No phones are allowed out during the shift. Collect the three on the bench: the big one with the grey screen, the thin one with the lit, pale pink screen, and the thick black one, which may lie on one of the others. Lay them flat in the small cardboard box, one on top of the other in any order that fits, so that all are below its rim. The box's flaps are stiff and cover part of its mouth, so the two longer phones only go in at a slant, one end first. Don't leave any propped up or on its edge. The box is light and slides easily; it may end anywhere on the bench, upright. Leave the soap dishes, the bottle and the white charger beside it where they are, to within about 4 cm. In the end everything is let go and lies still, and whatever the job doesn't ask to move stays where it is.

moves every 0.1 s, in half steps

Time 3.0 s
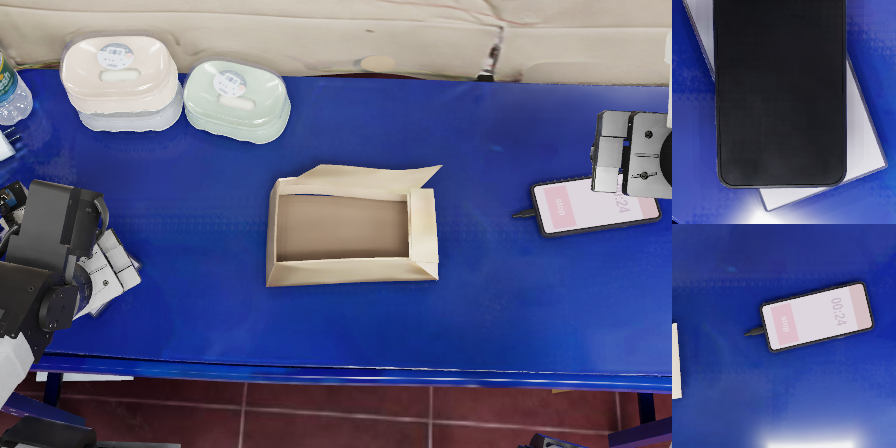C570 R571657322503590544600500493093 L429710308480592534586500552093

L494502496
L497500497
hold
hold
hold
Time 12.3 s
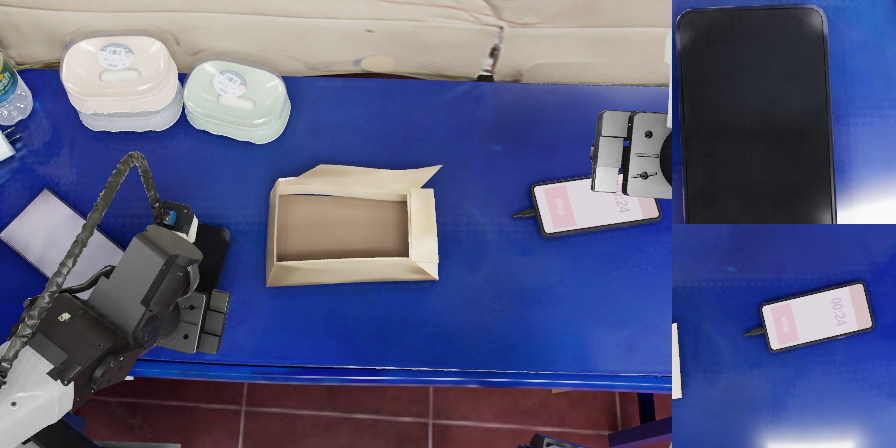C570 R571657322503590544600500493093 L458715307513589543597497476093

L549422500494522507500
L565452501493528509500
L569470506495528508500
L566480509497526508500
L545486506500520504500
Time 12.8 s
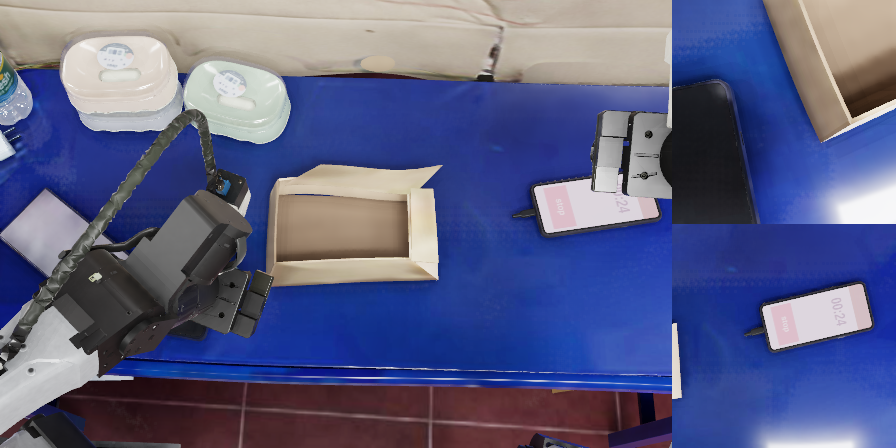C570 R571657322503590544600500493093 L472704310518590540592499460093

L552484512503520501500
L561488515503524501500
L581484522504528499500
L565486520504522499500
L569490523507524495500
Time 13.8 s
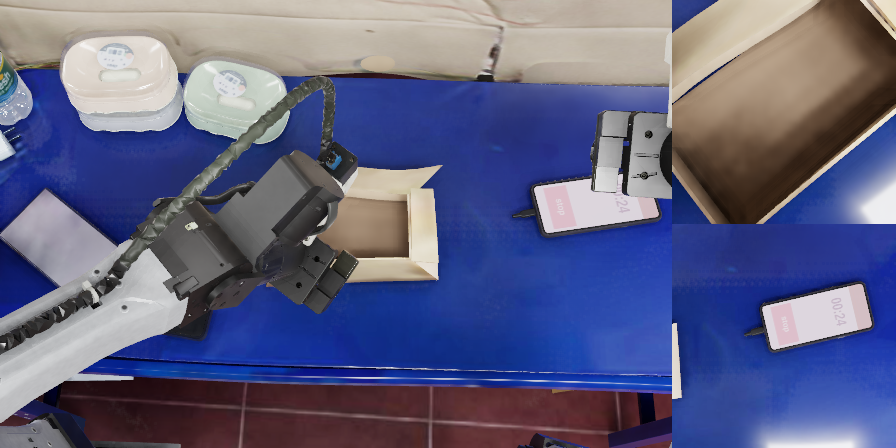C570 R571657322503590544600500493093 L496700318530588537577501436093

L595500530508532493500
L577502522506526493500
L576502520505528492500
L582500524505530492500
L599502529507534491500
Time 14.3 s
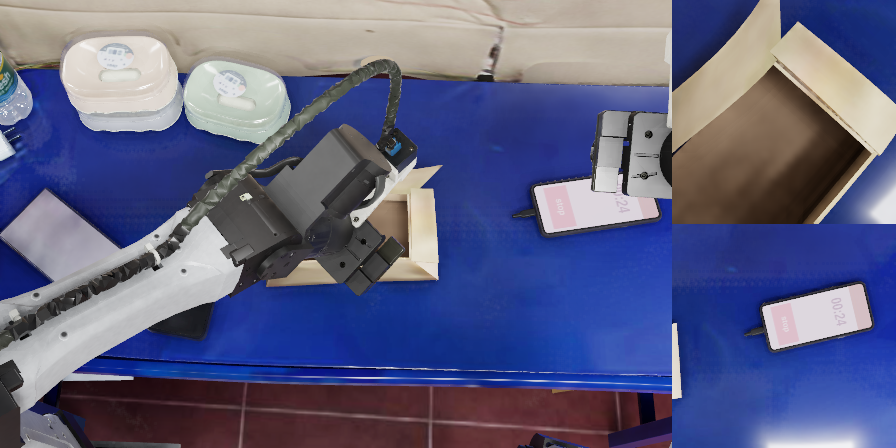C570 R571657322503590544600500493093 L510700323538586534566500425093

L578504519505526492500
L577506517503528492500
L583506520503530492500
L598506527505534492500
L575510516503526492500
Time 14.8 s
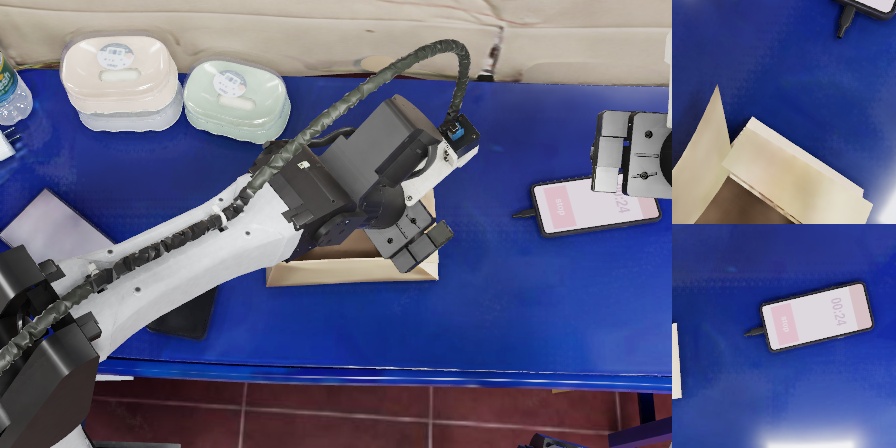C570 R571657322503590544600500493093 L525700328546584529553500415093

L573518513503528492500
L578524513503530492500
L596530521503534492500
L575528512502526493500
L570532510502526493500
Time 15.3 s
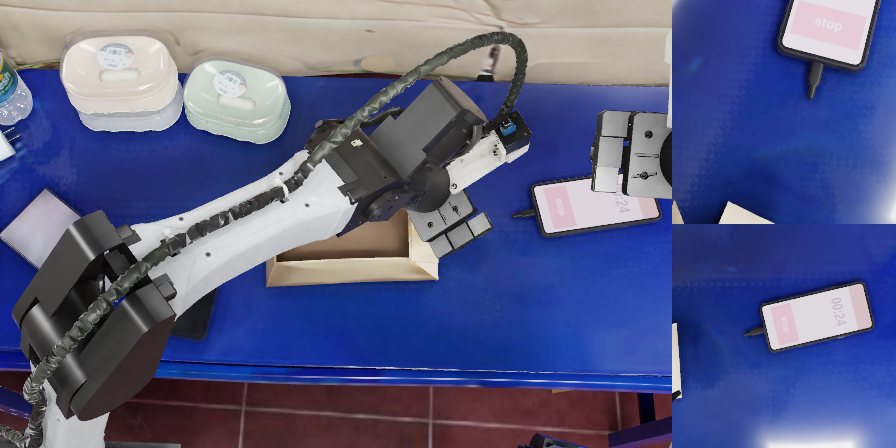C570 R571657322503590544600500493093 L537704332552582523540500408093

L573538511501528491500
L584542517503530490500
L568542510502526493500
L557540504500524494500
L552532501502520493500
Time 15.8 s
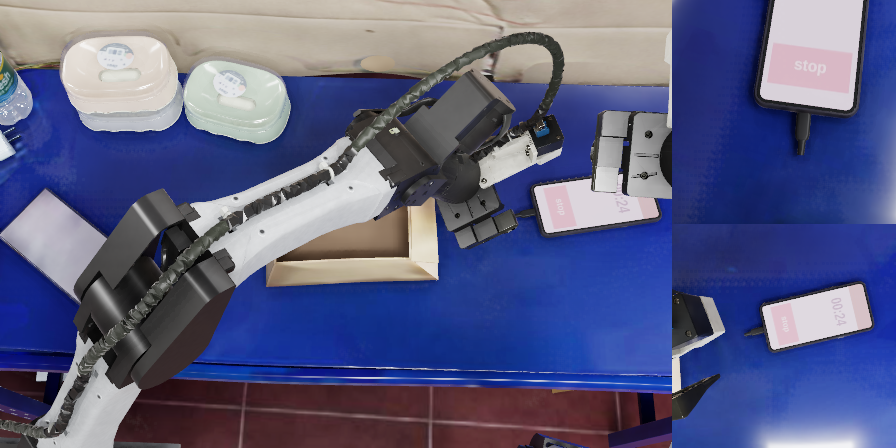C570 R571657322503590544600500493093 L548710336557580517528500404093

L551530504502520493500
L543534501500518494500
L538534498498516494500
L533530498499512496500
L532526499499512496500
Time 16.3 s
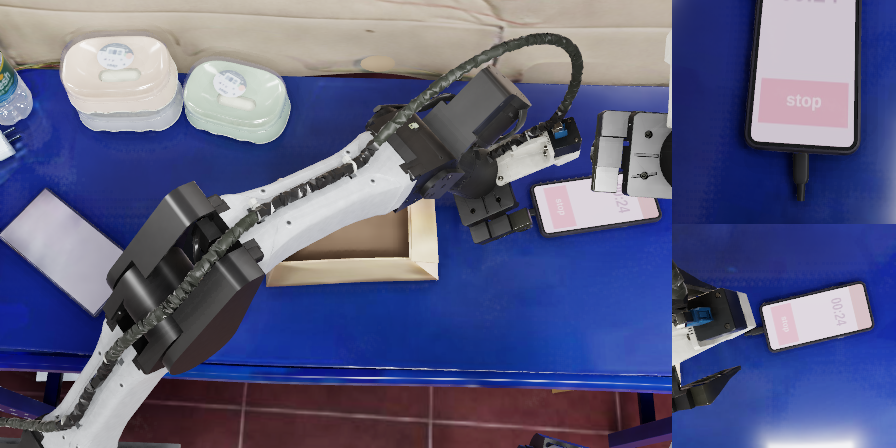C570 R571657322503590544600500493093 L554713338560579514521500402093

L529524497499512496500
L526528494499512496500
L523532493497510499500
L519530493497508499500
L517526494497508499500
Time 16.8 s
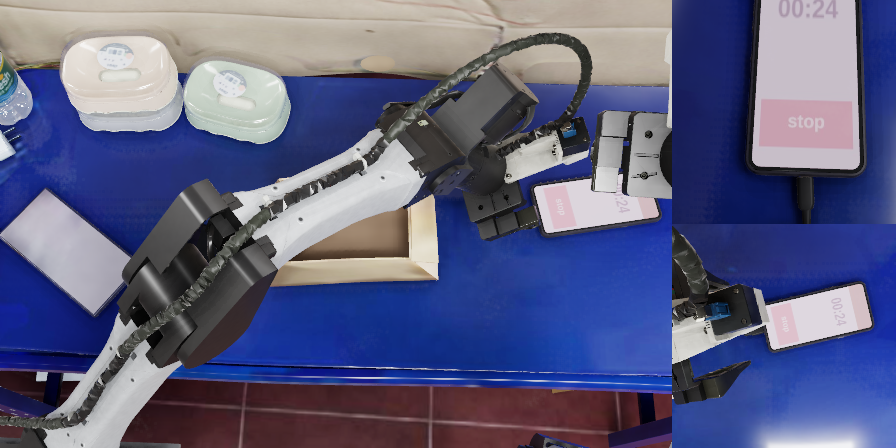C570 R571657322503590544600500493093 L557715339561578512518501402093

L514522491497506499500
L512520491497506499500
L512522491496506500500
L512522491496506500500
L510520492
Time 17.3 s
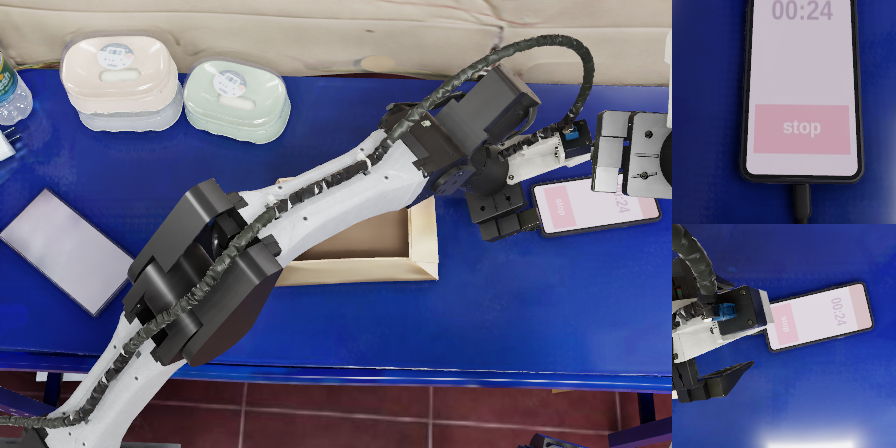C570 R571657322503590544600500493093 L558716338562578510516500401093

L503514492
L503502497
hold
hold
hold
L518514502
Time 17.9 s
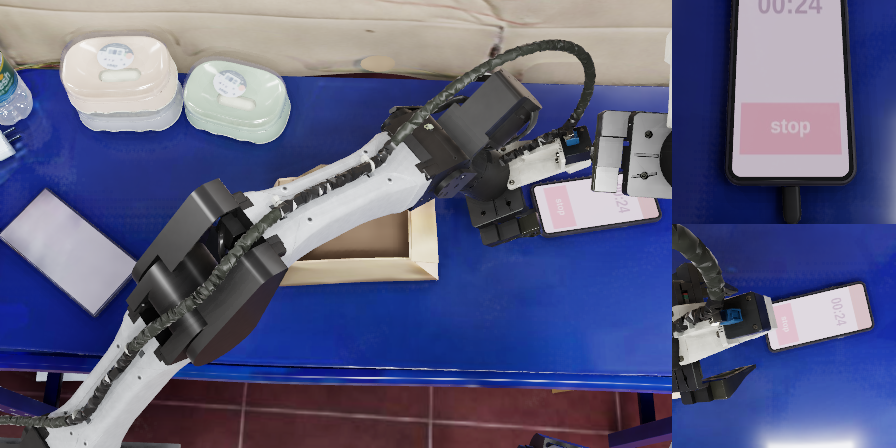C570 R571657322503590544600500493093 L558718337562578509515499401093

L532528500
L545542500
L542546497
L532538500
L524526508
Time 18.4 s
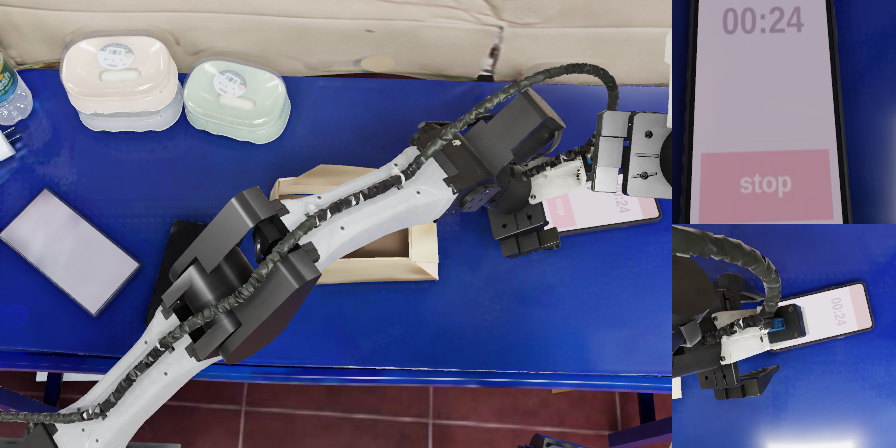C570 R571657322503590544600500493093 L566725336562578506512499401093

L518518514502494499500
L514516514502494499500
L509516512503494501500
L508518510501494502500
L511516511501494502500
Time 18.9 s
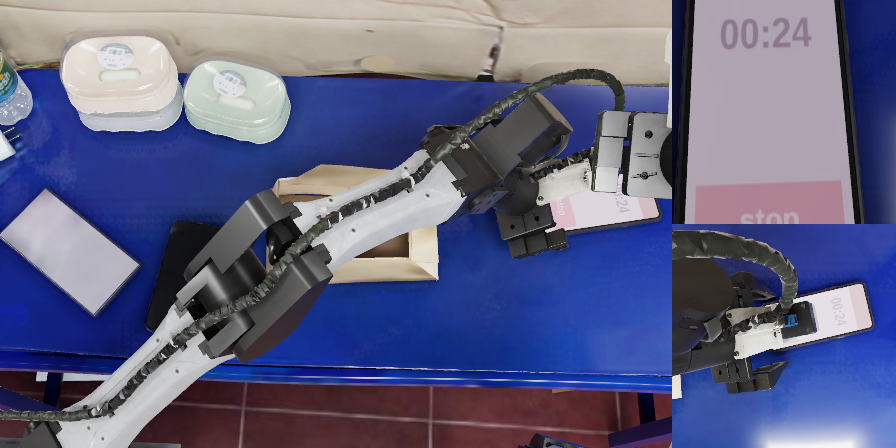C570 R571657322503590544600500493093 L570728337563577507511499401093

L511516511501494502500
L507518508501492502500
L500514506499492503500
L498512505499492503500
L497508508499494503500
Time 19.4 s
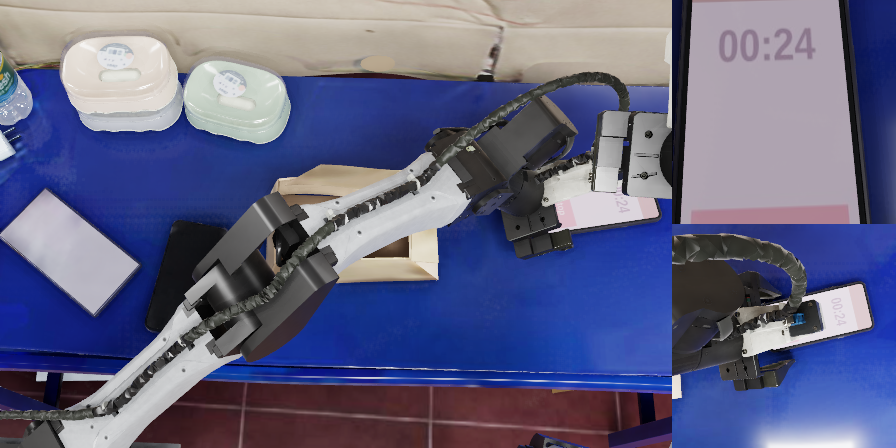C570 R571657322503590544600500493093 L571729337564577507512500401093

L497508508499494503500
L497508508499494503500
L496508506499494503500
L496506506500494504500
L496504506
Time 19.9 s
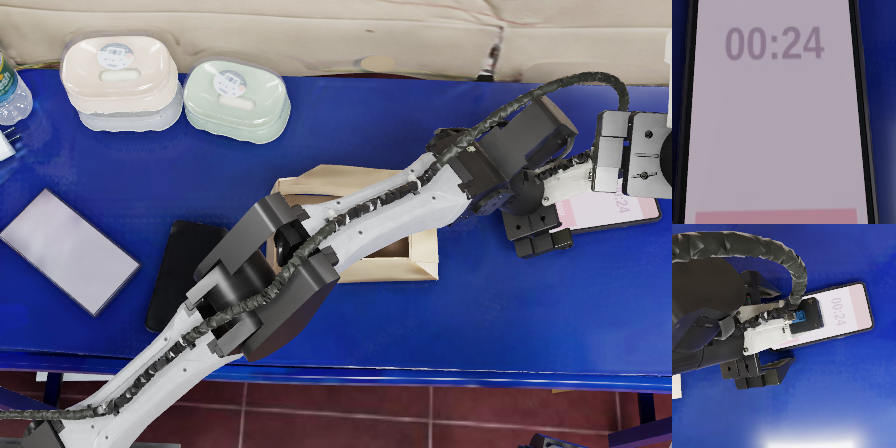C570 R571657322503590544600500493093 L571730338563577508513500401093

L497504503
L495504498
L495504498
L497504497
L497502497
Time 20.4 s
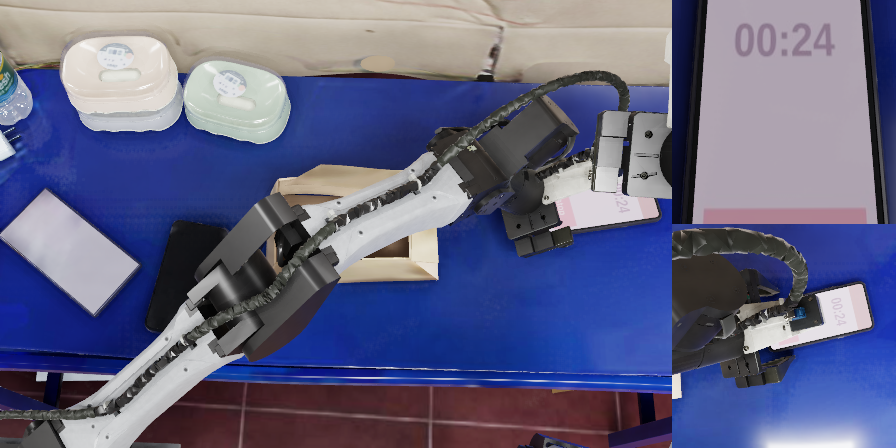C570 R571657322503590544600500493093 L571730338562578509515500401093

hold
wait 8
L499502498500500500460
L499502498500500500460
L499502496500500500460
L499502496500500500460
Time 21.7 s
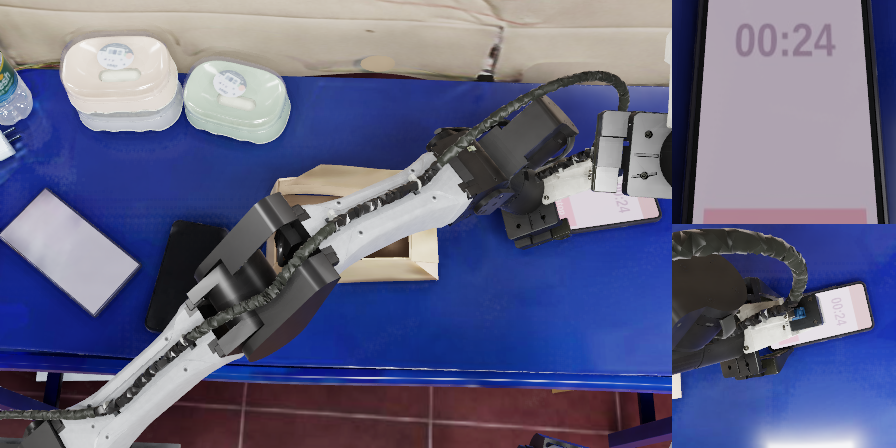C570 R571657322503590544600500493093 L571730338563577509515500401073

L499502496500500500460
L499502496498500501460
hold
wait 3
L488472496
L477440496499502503490
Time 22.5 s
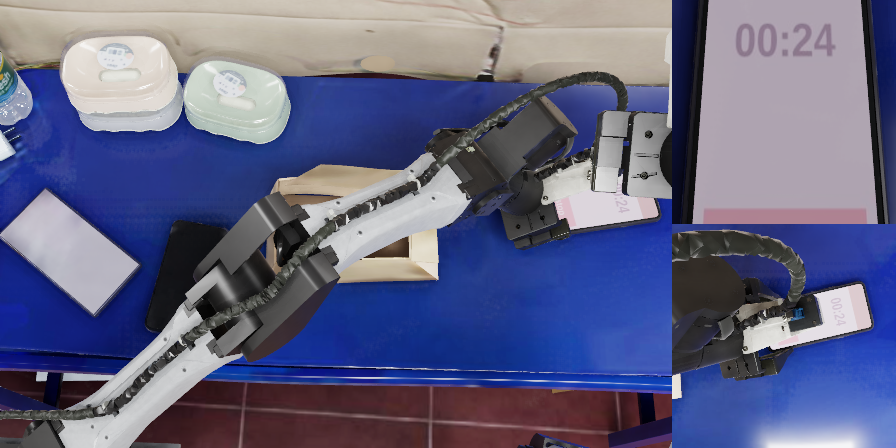C570 R571657322503590544600500493093 L570730338562578509515500401073

L464402495500502504490
L457366499500502504490
L445342502503502501490
L466354511508502493490
L462336523513504484490
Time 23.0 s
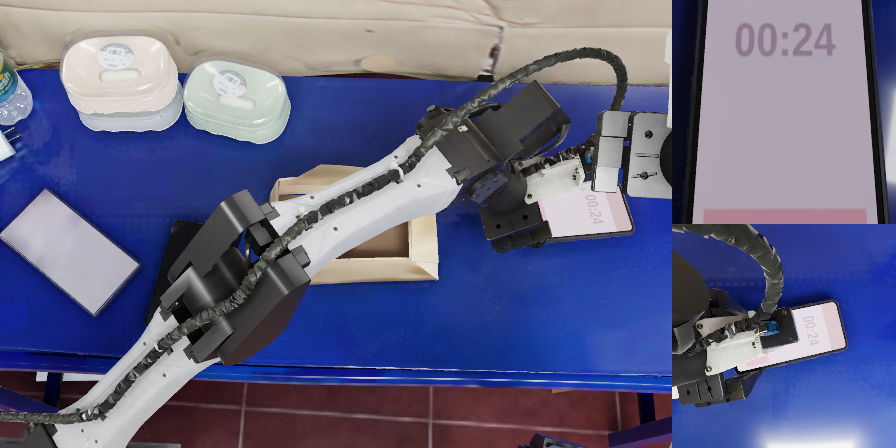C570 R571657322503590544600500493093 L560720333552585503515494401073

L454352524515504484490
L438370517512506487490
L435382514512506487490
L436394512514508486490
L436404512513508484490
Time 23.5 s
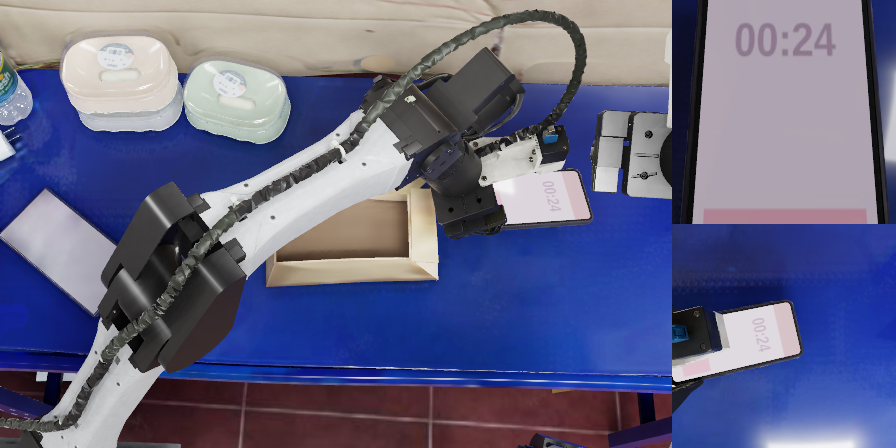C570 R571657322503590544600500493093 L543709332547588502514495401073

L436410512513510484490
L463416516514508482490
L463418516514508482490
L458420514514510482490
L442422510513510484490
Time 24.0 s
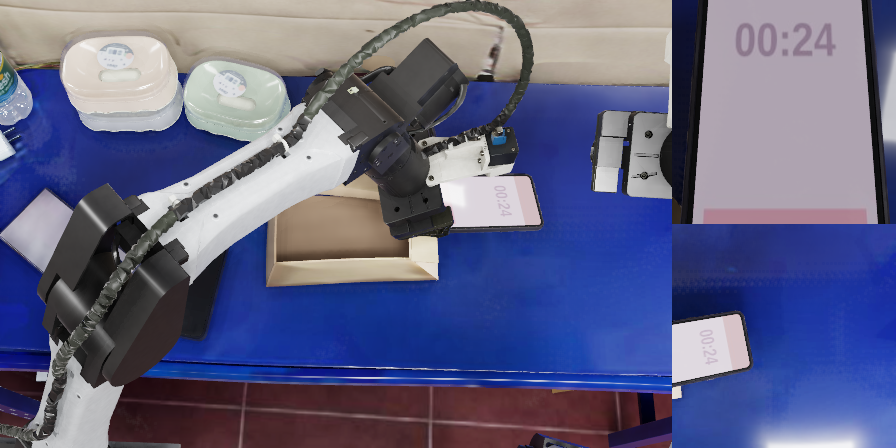C570 R571657322503590544600500493093 L528706330543590500512494401073

L459422516514508482490
L459422516514508482490
L456426513515510484490
L440430506512510487490
L457432512513508484490
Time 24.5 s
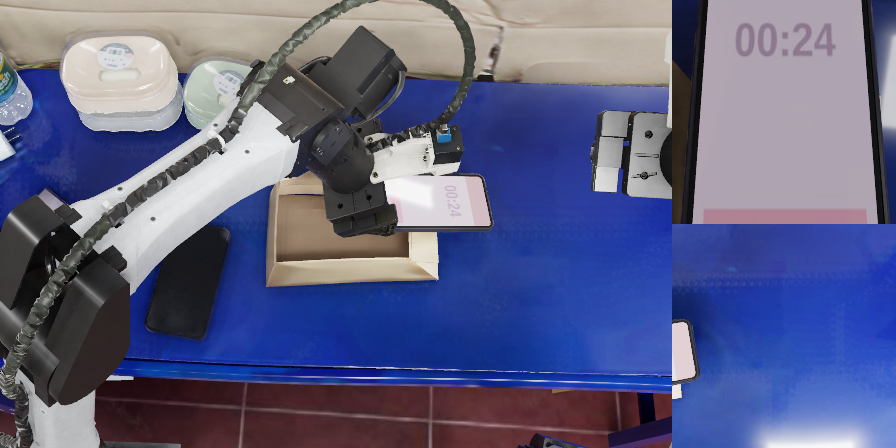C570 R571657322503590544600500493093 L513703330541591499511494401073

L455436511514508486490
L452442508512510487490
L436446505511510489490
L454446509513508489490
L454448509513510489490
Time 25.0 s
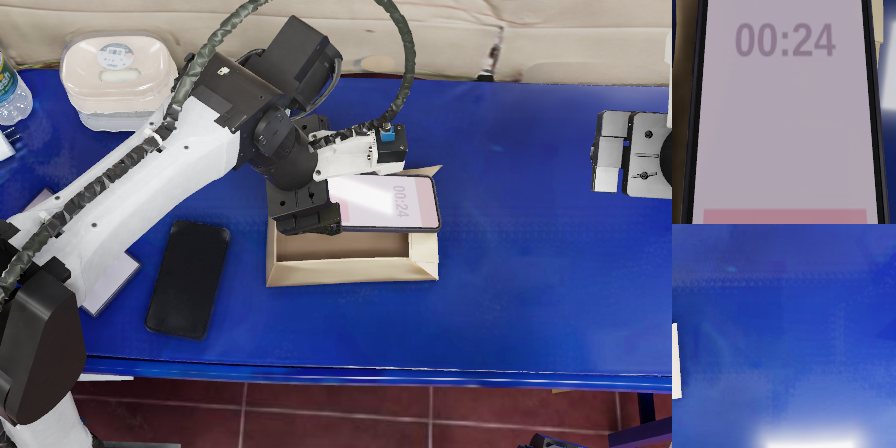C570 R571657322503590544600500493093 L499701329538592499510494401073

L449452507514510491490
L433458504512510493490
L449458507512508491490
L450460509512508493490
L445466506513510495490
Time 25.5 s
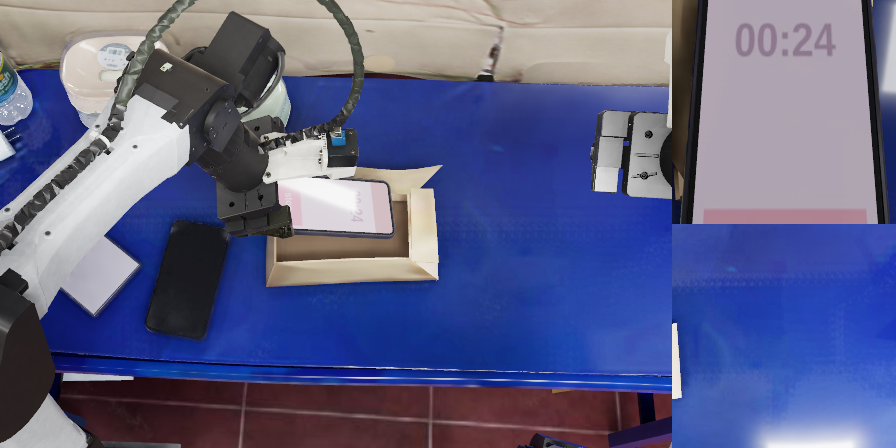C570 R571657322503590544600500493093 L487700328535594497507495400073

L433472504512510498490
L445470508512508498490
L454470509514508497490
L463472510514508497490
L465474509514508497490
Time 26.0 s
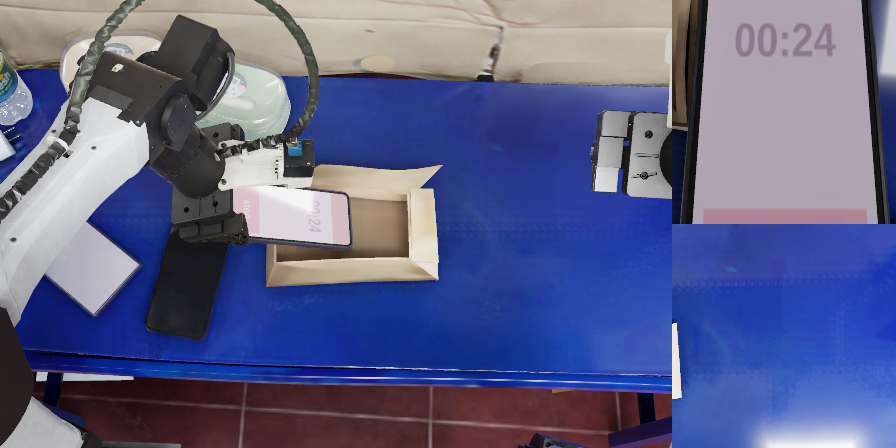C570 R571657322503590544600500493093 L475701326532595496505494400073

L466472513514506497490
L473474513514506497490
L479472512513504495490
L483472513513504495490
L483472513513504495490
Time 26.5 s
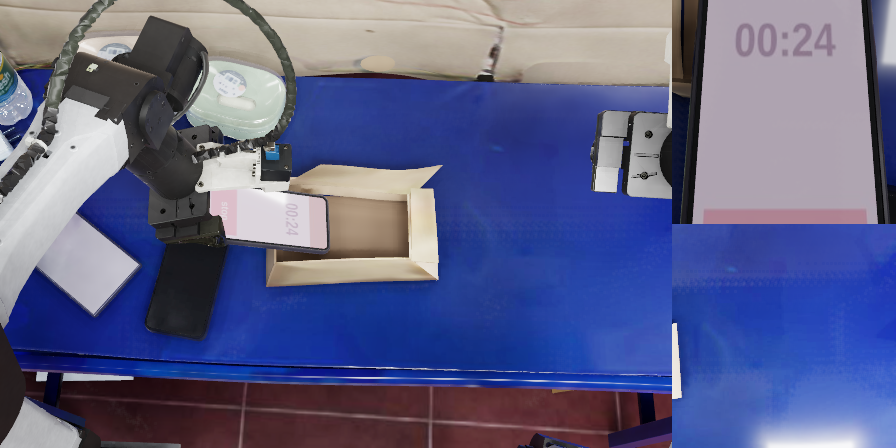C570 R571657322503590544600500493093 L470701326530595496503494400073

L483474513513504495490
L483474513513502495490
L490472512513502495490
L497472514512502493490
L501470515512502493490
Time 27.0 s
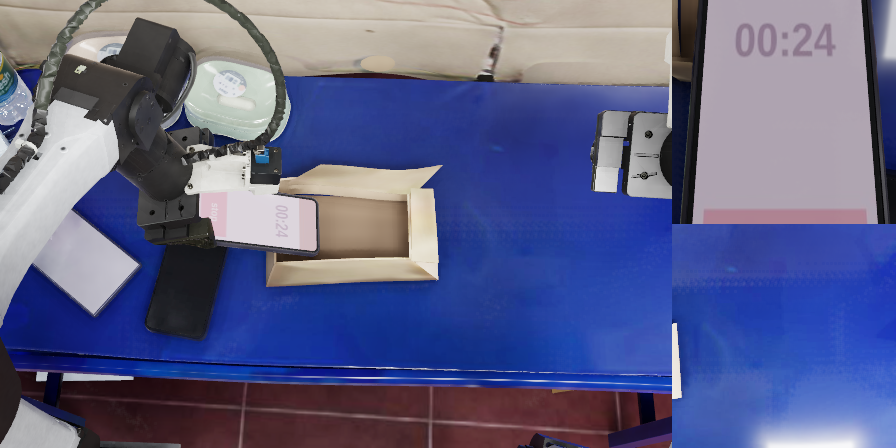C570 R571657322503590544600500493093 L467702326529596496503495400073

L501472515510502494490
L501472515510500494490
L501472515510500494490
L501472515510500494490
L505476513510500494490
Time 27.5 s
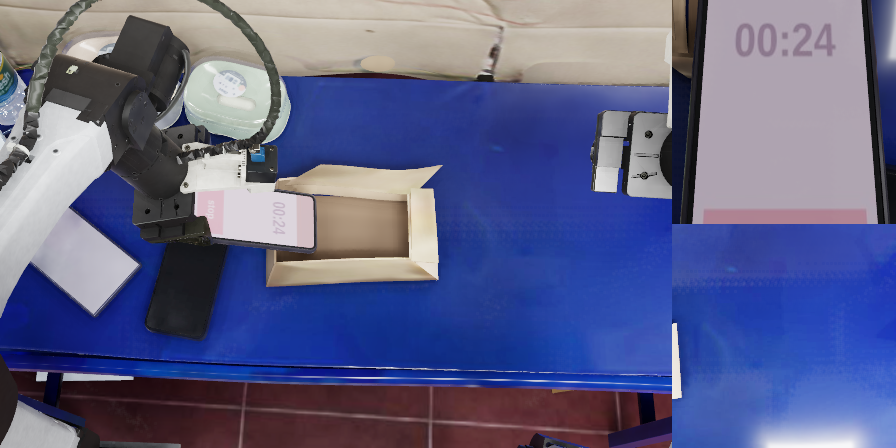C570 R571657322503590544600500493093 L466700326529596498503498400073

L506482510507502495490
L507490508
L507496506
L505500502
L504504499
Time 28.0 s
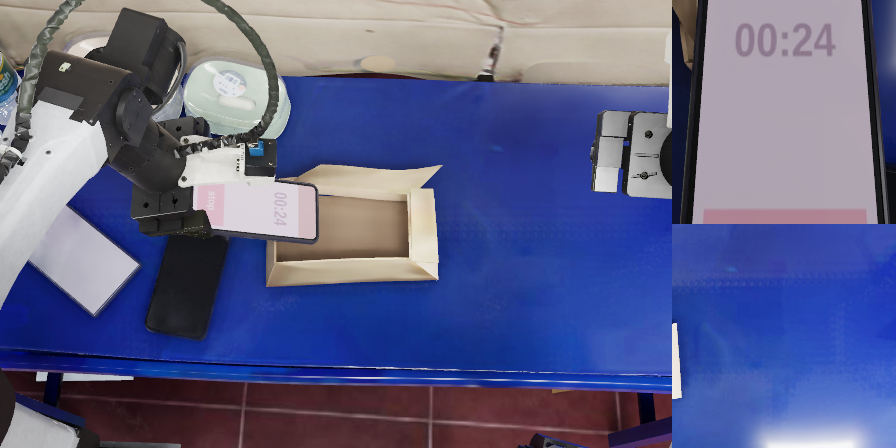C570 R571657322503590544600500493093 L467698327531595501502501400073

L502504499
L502504499
hold
L500504500
L500504500
L500504500
L500504500
L500504500
L513514501
L525524503498498501490
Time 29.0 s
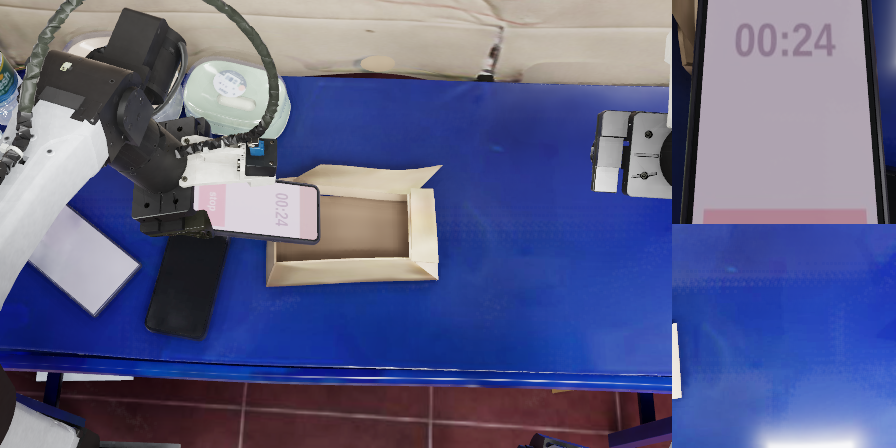C570 R571657322503590544600500493093 L467698327531595500502500400073

L534532504
L537538503
L537540501
L535540502
L540538504501494502490
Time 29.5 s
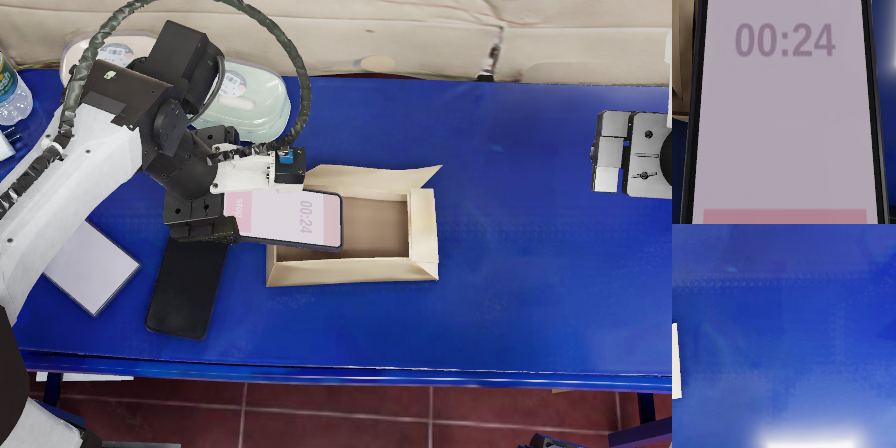C570 R571657322503590544600500493093 L475704327532595499501498400073

L543538505503494501490
L549538505503494501490
L554536507503494503490
L559534509503494503490
L560530511503492503490
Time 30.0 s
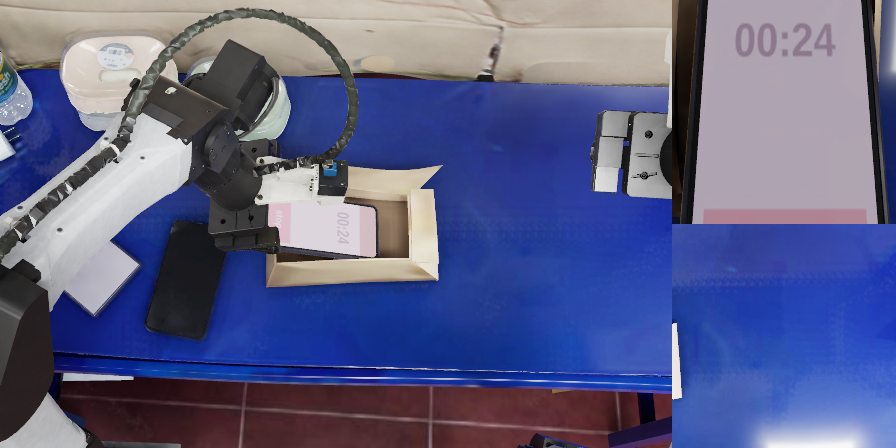C570 R571657322503590544600500493093 L485710326532595497500497400073

L560524518505492502490
L560516522507492502490
L545508523509492501490
L538506522510492503490
L533506519510492503490
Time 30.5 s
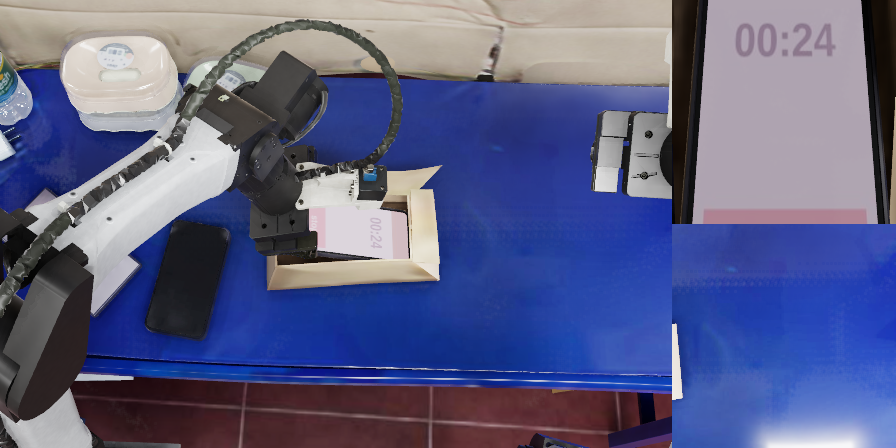C570 R571657322503590544600500493093 L495714327531595496501496400073

L531506520510494503490
L529508519509494501490
L524508519507494502490
L522506519510494503490
L522504517510496503490
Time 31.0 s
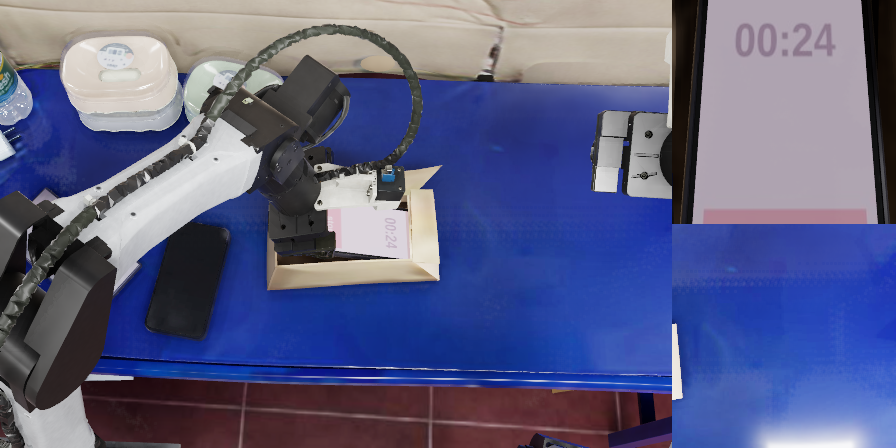C570 R571657322503590544600500493093 L499716327531595496501495400073

L522504517510496503490
L522506517509496501490
L520504518509496501490
L515500516509496501490
L513496517509496501490
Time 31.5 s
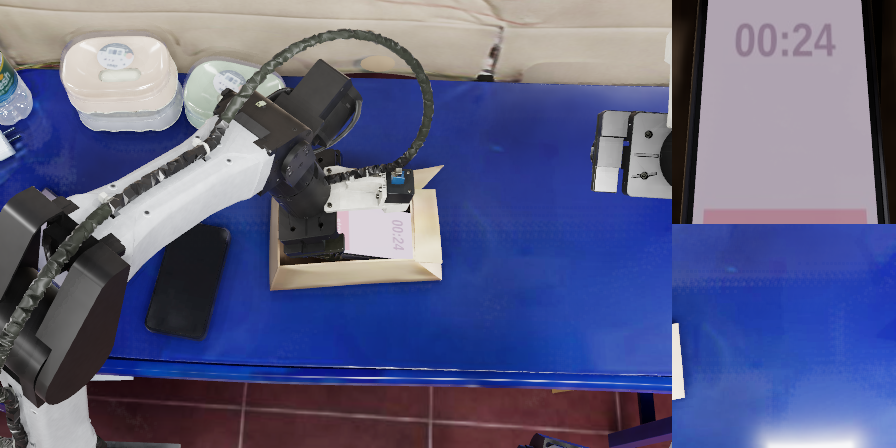C570 R571657322503590544600500493093 L501718327531595496501495400073

L511496517509496501490
L509496518509496501490
L508498516509496501490
L507498512508496499490
L506498510506498500490
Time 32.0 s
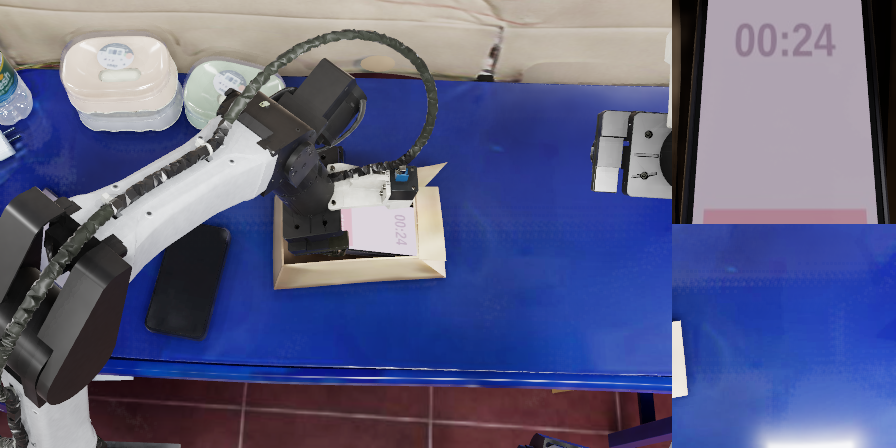C570 R571657322503590544600500493093 L502717329530595499503498400073

L503498507
L501498504
hold
hold
hold
L500498500500500500514
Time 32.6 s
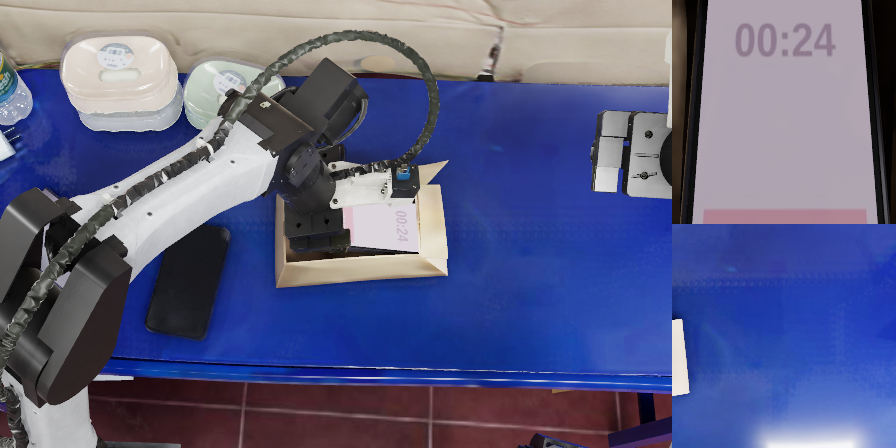C570 R571657322503590544600500493093 L502717329530595500503499400073

L500500500500500500507
L500500500500500500505
L496502495
L495504493
L496504495
L496504495
L496504495
L496504495
L496504495
L496504495
L496504495
L496504495
L496504495
L496504495
L496504495
L496504495
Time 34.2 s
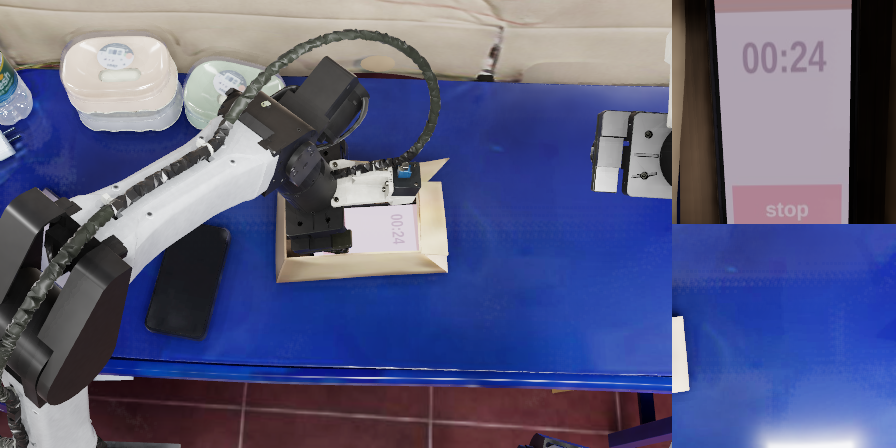C570 R571657322503590544600500493093 L503717330531595501503500400079

L496502495
L497502497
L497500497
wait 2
L500476500503498497500
L499450503507498491500
L494420500512488487500
L486398497517478483500
L476414494514466486515
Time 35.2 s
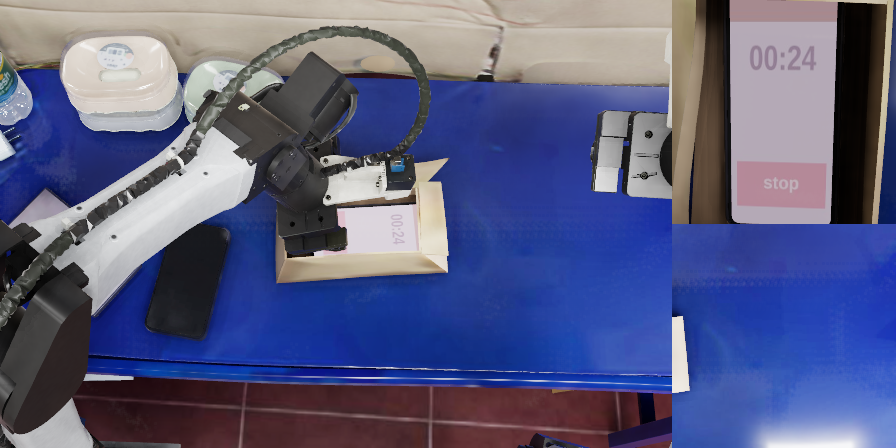C570 R571657322503590544600500493093 L501707328536593507509504400082

L466442496509456490515
L459476499505448496508
L455492505504444499500
L455490511506440500500
L455482517510440498500
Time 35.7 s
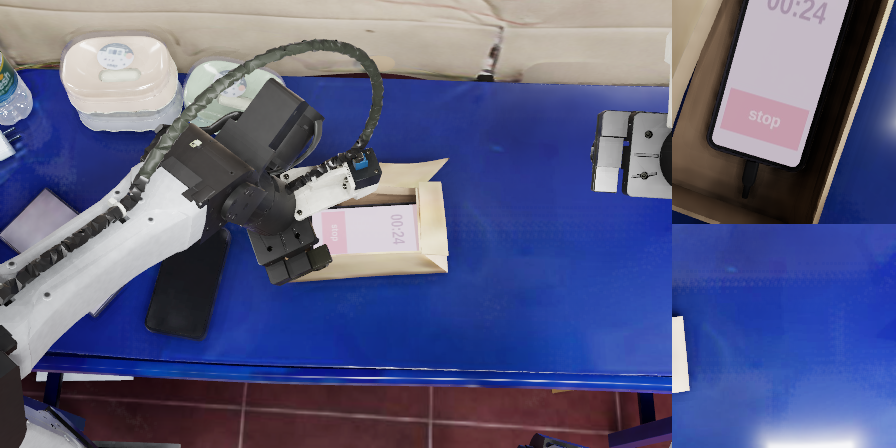C570 R571657322503590544600500493093 L492704322532593515537502407093

L456480519512440498500
L456480519512440498500
L454482520511438496500
L453484518511438496500
L451484517510438498500
